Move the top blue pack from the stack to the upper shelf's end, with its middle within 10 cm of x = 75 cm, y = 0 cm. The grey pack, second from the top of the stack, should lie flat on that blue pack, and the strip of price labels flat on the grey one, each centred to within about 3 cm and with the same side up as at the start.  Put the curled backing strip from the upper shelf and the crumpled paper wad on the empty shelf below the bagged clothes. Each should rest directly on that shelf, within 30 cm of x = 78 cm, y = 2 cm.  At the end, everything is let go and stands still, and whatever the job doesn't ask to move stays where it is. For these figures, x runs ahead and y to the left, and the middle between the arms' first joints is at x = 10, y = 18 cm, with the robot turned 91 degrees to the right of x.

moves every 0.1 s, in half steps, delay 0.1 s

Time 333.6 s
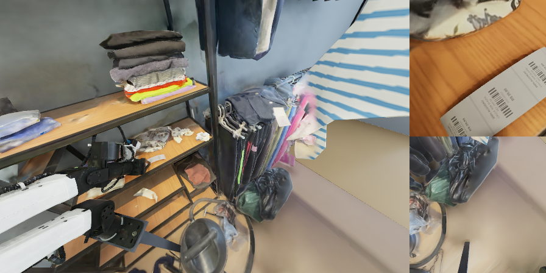C542 R630544293510588546598500479094 L413608332506574567599502489065

L535480510511526492500
L530478512512520493500
L527476513512518493500
L525478514512516493500
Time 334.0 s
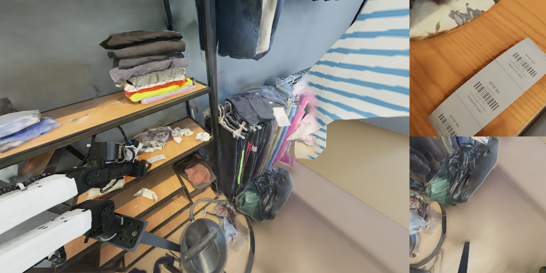C542 R630544293510588546598500479094 L415609331510574566598502483065

L523478513511514492500
L516480512510510493500
L511482514509506495500
L506486511508502497500
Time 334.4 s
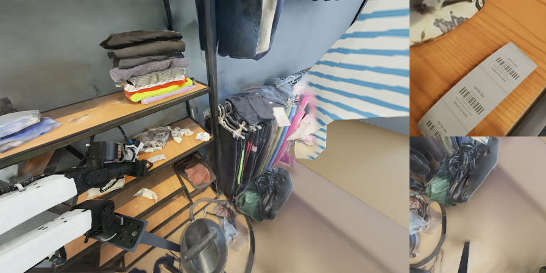C542 R630544293510588546598500479094 L417608331516573566597500477065

L502492510
L500496504
hold
hold
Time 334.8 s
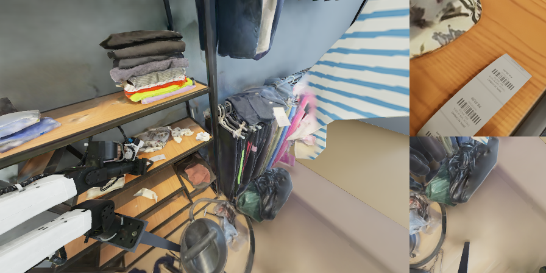C542 R630544293510588546598500479094 L418606333518571569597499476065

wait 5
L496504498
L496504498
L496504498
hold
hold
hold
L504506511500514500510
L510510522503528499510
L514516535504540500506
L524514542507552499500
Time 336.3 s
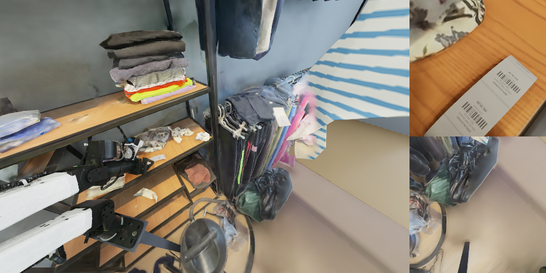C542 R630544293510588546598500479094 L417607334518571568597499475074

L526494539514544498500
L526486539519542498500
L525486536520538496500
L521500530512534497500
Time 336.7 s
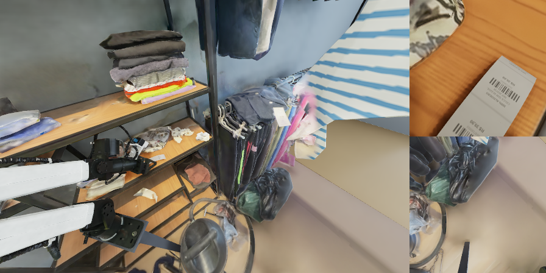C542 R630544293510588546598500479094 L419612338531572562591498458075

L519504520511528496500
L517502517512522497500
L514502513510518498500
L511506510508514497500
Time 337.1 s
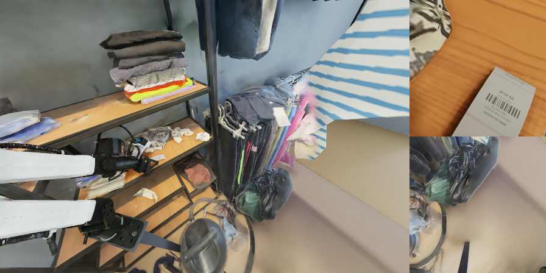C542 R630544293510588546598500479094 L420614341537570561586498450075

L511510505504512497500
L510512502504510497500
L509510500502510496495
L509506495502508496495
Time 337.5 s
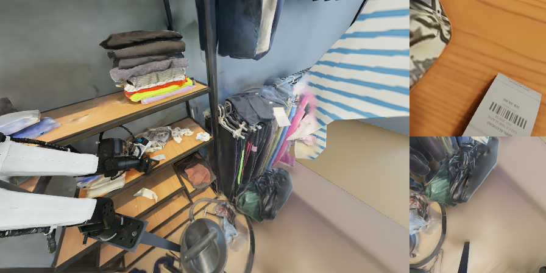C542 R630544293510588546598500479094 L421615343538569562585500448074

L510506493499508497495
L509506491499508497495
L510508489499508497495
L510508489497508496495
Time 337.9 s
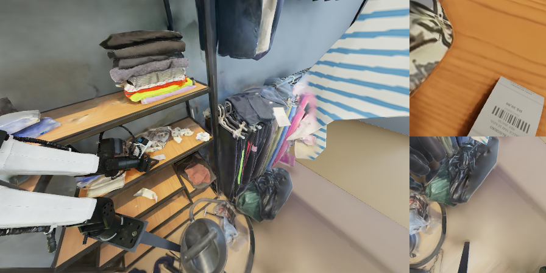C542 R630544293510588546598500479094 L421615343538568562585500447067

L509508491497506496495
L507508490497504496495
L503506493496502498495
L501506494498502499495
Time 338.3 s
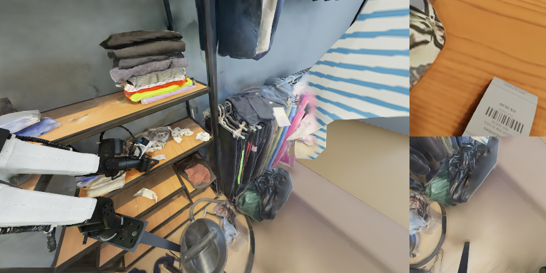C542 R630544293510588546598500479094 L422615343541568561583499445060

L501506494498500499495
L501506494498500499495
L501504494498500499495
L500504496498500499495
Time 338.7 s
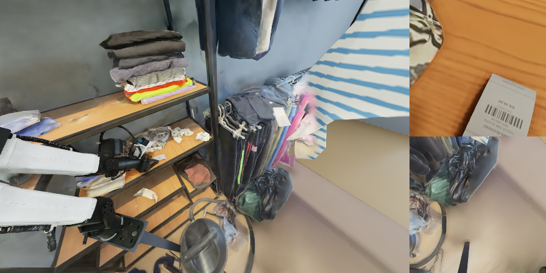C542 R630544293510588546598500479094 L422615342542568561583499444053

L499502497500500500495
L499502497499500502495
L501502498499500502495
L500500500500500500495
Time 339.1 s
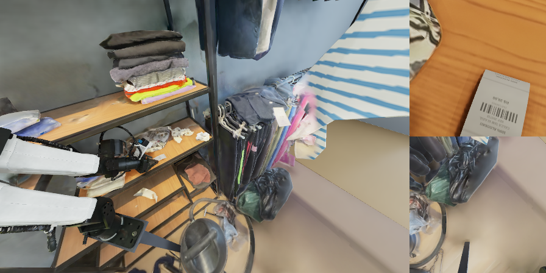C542 R630544293510588546598500479094 L422616342542568561583499444045

L500500500500500500495
L500500500500500500495
L500500500500500500495
L500500500500500500495
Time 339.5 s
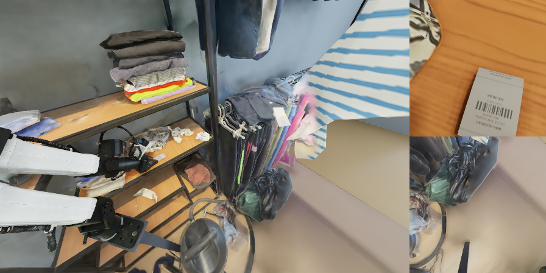C542 R630544293510588546598500479094 L422616342542568561583499444039

L500500500500500500495
L500500500500500500495
L500500500500500500495
L500500500500500500508
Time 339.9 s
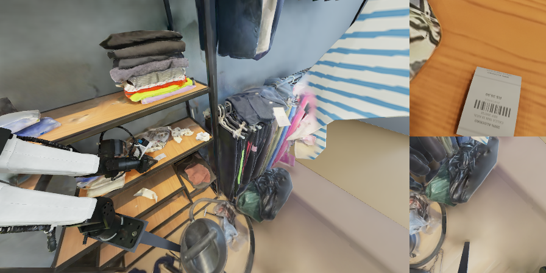C542 R630544293510588546598500479094 L422616342542568561583499444036

hold
hold
hold
hold
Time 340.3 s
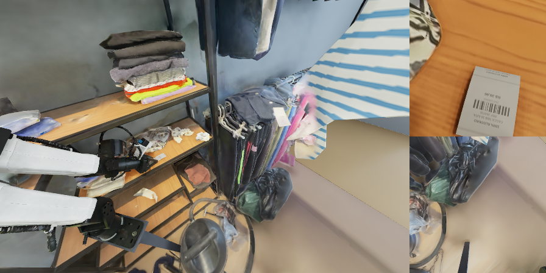C542 R630544293510588546598500479094 L422616342542568561583499444036

hold
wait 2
L502492501500498500500
L503482499503498499500
L510468493507494494500
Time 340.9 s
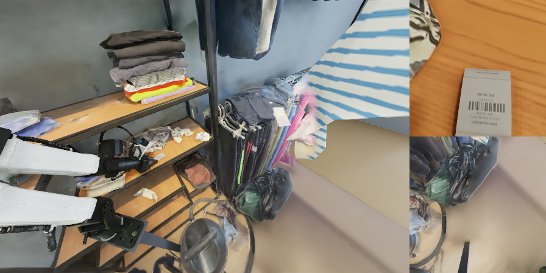C542 R630544293510588546598500479094 L422615342542567561583499444036

L517458488511492492500
L535452472515490487500
L552450460516488485500
L564448453513492486500
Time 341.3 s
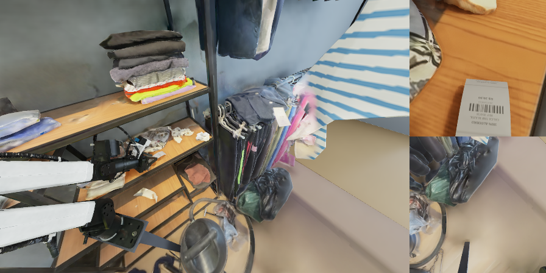C542 R630544293510588546598500479094 L426608340544559568583502445036

L565446451510494487500
L557434454504492491500
L548426454497490492500
L527408457493486492500
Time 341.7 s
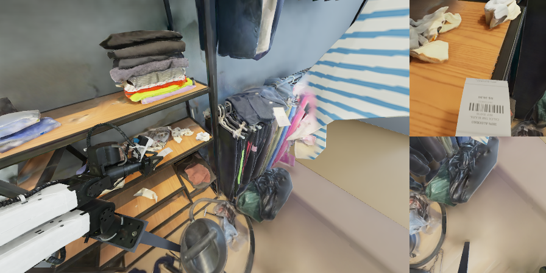C542 R630544293510588546598500479094 L439596333552546572579505439036

L511376467495480491500
L493360468494476489500
L483362461493474486500
L465368457490472484500
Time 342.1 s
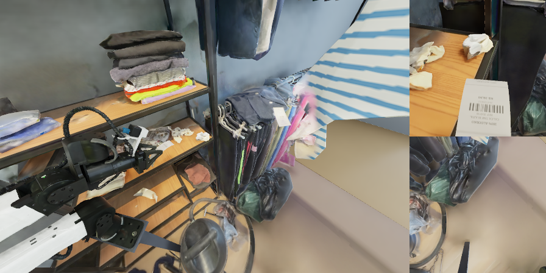C542 R630544293510588546598500479094 L447575324557541572578501438036

L455370455490472484500
L440370459492468483500
L429370463492466483500
L412380476493458488500
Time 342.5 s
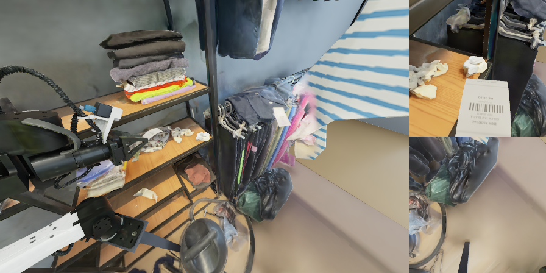C542 R630544293510588546598500479094 L444553317555537575582493443036

L399388490493450492500
L394416506487444500500
L392438514484440506500
L396456515482440509500
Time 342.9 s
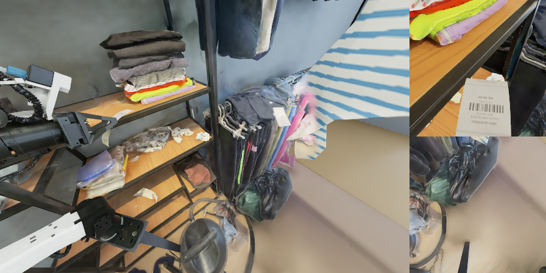C542 R630544293510588546598500479094 L431534316540535585592488462036

L404462508485446508500
L428474502489460506500
L426472498491460505500
L426468498492462507500
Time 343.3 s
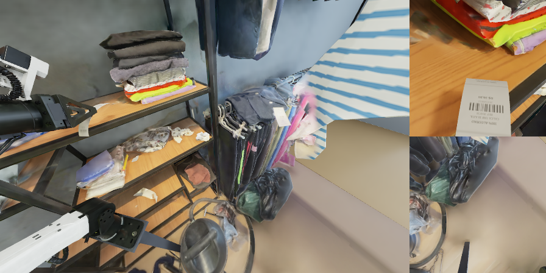C542 R630544293510588546598500479094 L418529320516543589599489488036

L437468497495468506500
L441468499495472506500
L437470497493470506500
L443468495496472505500
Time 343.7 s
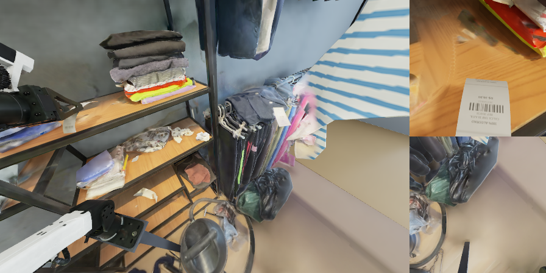C542 R630544293510588546598500479094 L406526321495548588599492510036

L443466495497474507500
L436468495495472506500
L437468493497472505500
L435468492496472505500
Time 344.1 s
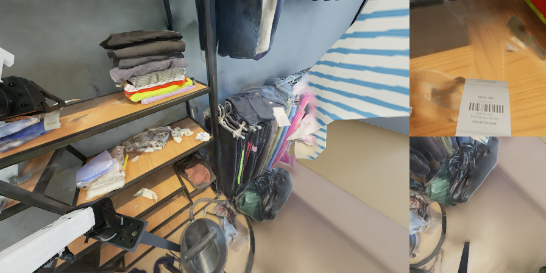C542 R630544293510588546598500479094 L394523322477551583595495529036

L434472491494474504500
L433468488496472505500
L430472489496474505500
L432476486494476504500
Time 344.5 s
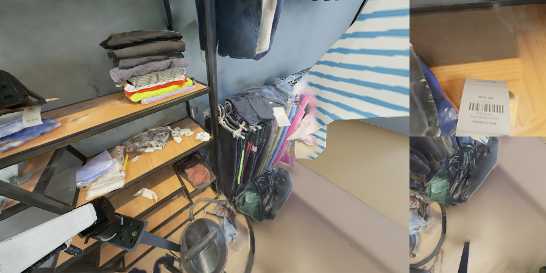C542 R630544293510588546598500479094 L382521322463554575589497546036

L431474483496476503500
L449474487498482504500
L463478489498488504500
L472480489501490503500
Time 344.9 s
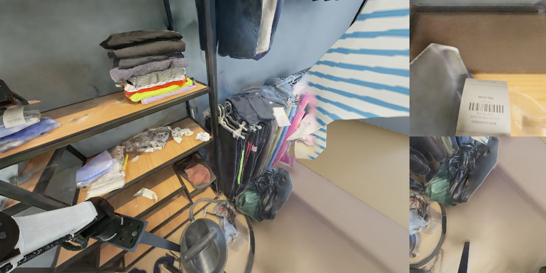C542 R630544293510588546598500479094 L370521321454558567582498557036

L474480486501490503500
L477480487501492503500
L483478490500494504500
L486478491502496505500
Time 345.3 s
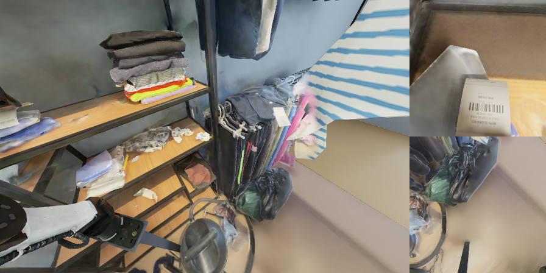C542 R630544293510588546598500479094 L364521320451559564579498562036

L489480490502496505500
L486482491501494503500
L486478491502494505500
L490478493502496505500
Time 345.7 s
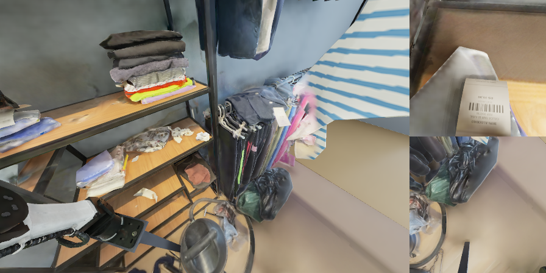C542 R630544293510588546598500479094 L361522320451561562577498563036

L495478491502496505500
L502476492504498506500
L502474492504498506500
L502474492504498506500
L502474492504498506500
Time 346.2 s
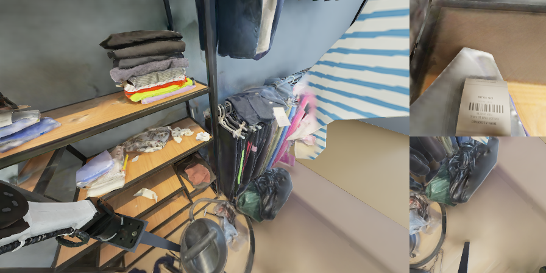C542 R630544293510588546598500479094 L360522320450561561577499564036

L503480495
L503492495
L502498496
hold
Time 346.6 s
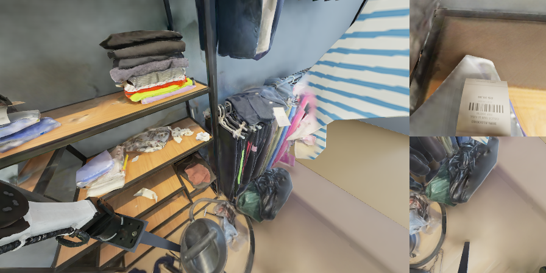C542 R630544293510588546598500479094 L360519319449559562577499564036

hold
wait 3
L484504497500496500500
L472506494498494499500
L471506495
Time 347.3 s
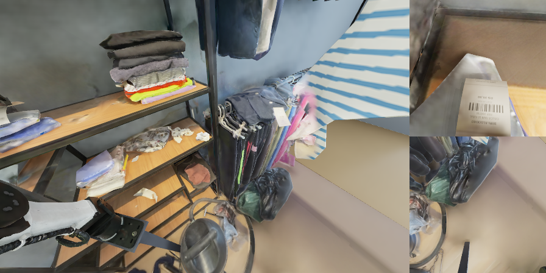C542 R630544293510588546598500479094 L360519318448560561576499565036

L473512501497498496500
L478516505495500496500
L481514507
L489514508498504495500
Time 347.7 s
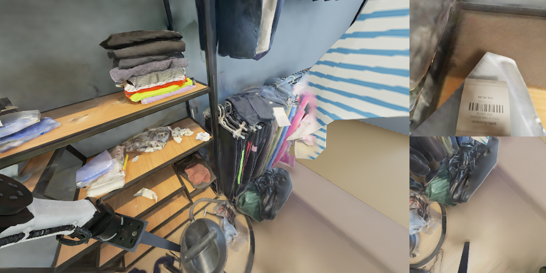C542 R630544293510588546598500479094 L356521317446562557573500568036

L495518506496504494500
L497522507496504494500
L499522506496504494500
L499524506497504492500
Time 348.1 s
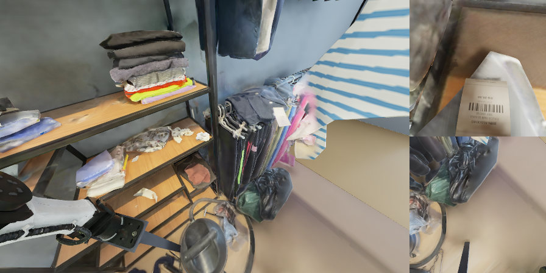C542 R630544293510588546598500479094 L355522317447563556573501568036

L499530506495504491500
L499530506495504491500
L499530506495502491500
L499530506495502491500
L499530506495502491500
L499530506495502491500
L499530506495502491500
L499524506497502492500
L500514504
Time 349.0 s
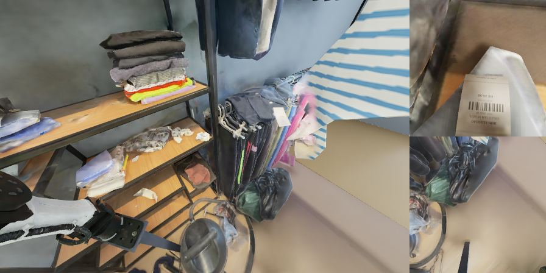C542 R630544293510588546598500479094 L354525317448565555573500568036

L503506504
L503502504
hold
hold
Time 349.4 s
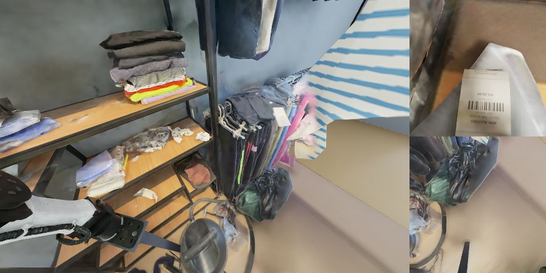C542 R630544293510588546598500479094 L354526318449566555573500568036

hold
hold
hold
L500498500500500500524
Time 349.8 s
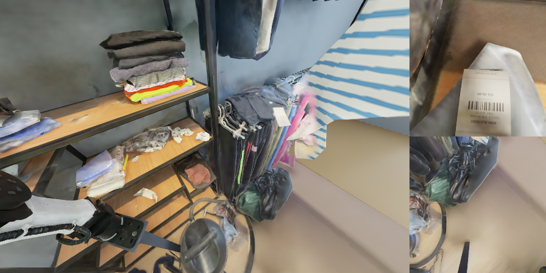C542 R630544293510588546598500479094 L355526318450566556574499567036

L500498500500500500524
L500500500500500500513
hold
hold
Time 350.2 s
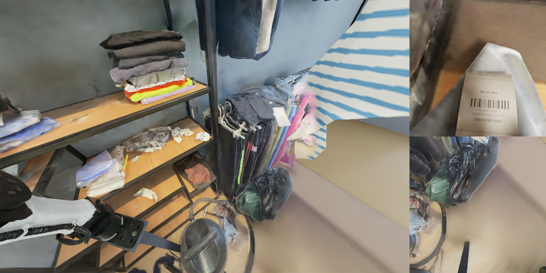C542 R630544293510588546598500479094 L355526318450566556574499567059

hold
L501490498505500504500
L503480499509500509500
L506466496517500517500
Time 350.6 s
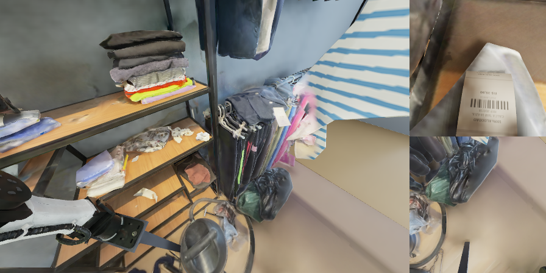C542 R630544293510588546598500479094 L355526318450566556574499567059

L510452493522500524500
L519440487527500528500
L523438484528502526500
L520446485525502523500
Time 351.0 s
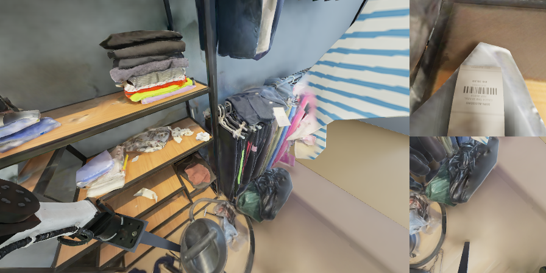C542 R630544293510588546598500479094 L358523316447560560575499566059

L518458489518502517500
L515468492514504513500
L512474493512504512500
L511476492510502511500
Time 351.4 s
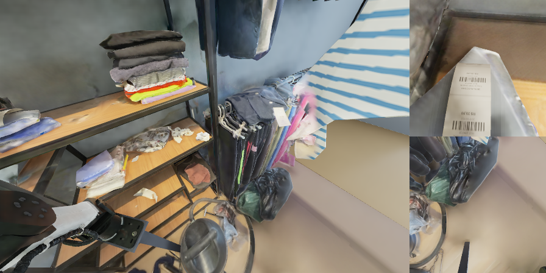C542 R630544293510588546598500479094 L362520314445553565576498565059

L512478493507504512500
L511476492507504512500
L511478492507504512500
L511482492506504511500
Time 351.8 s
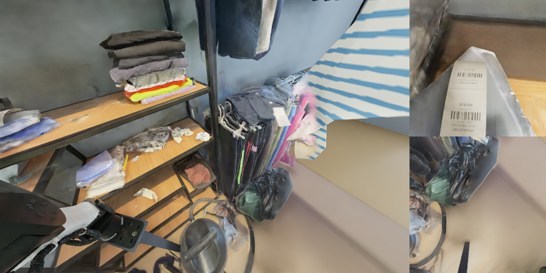C542 R630544293510588546598500479094 L365518312445550567576497565059

L508484497504504511500
L504486497503502508500
L501488498503502508500
L498488499501500507500
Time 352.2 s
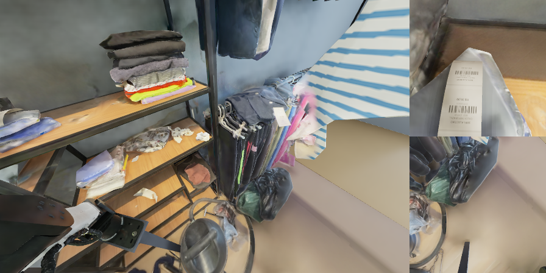C542 R630544293510588546598500479094 L367517311445547569577497564059

L496488498501500507500
L496488498501500507500
L496490498501500507500
L496490498501500507500
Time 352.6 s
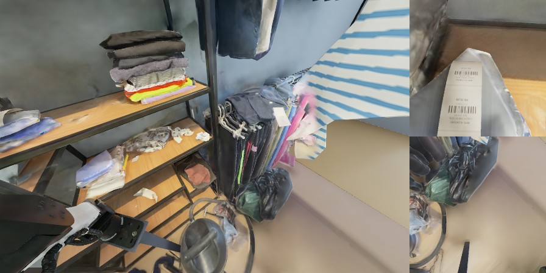C542 R630544293510588546598500479094 L367517311445547569577498563059

L498490499502500505500
L498490499
L499492502
L499492502
